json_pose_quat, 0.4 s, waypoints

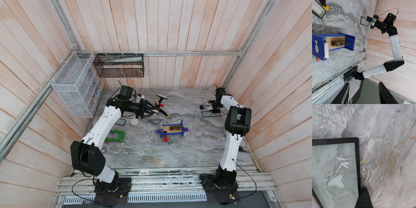R 508 -400 13, 30 -1 -95, 95 3 30, 0. L 323 70 274, 12 -87 -48, 20 -45 87, 44. Camera -117 59 880, 63 -1 -78, -2 -100 0
{"right": {"position": [0.508, -0.400, 0.013], "rotation": [0.110, 0.689, 0.709, 0.102], "gripper": 0.000}, "left": {"position": [0.323, 0.070, 0.274], "rotation": [0.509, 0.853, 0.118, 0.002], "gripper": 0.044}}

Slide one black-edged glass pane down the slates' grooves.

{"right": {"position": [0.480, -0.399, 0.010], "rotation": [0.073, 0.696, 0.711, 0.073]}}
